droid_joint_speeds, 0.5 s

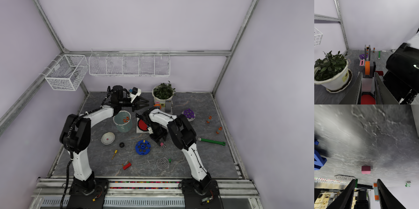R joints 40 129 99 -85 2 -5, 255 -96 40, -29 -27 -92, 69 -72 0, 48. L joints -19 112 79 18 67 14, 414 -3 252, 5 -99 -11, -100 -5 1, 24. Camera -132 -64 886, 64 0 -77, 0 -100 0

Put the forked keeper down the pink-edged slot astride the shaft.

[-0.01, 0.01, -0.06, 0.08, 0.00, 0.00, 0.48, 0.00, 0.00, 0.00, 0.00, 0.00, 0.00, 0.74]
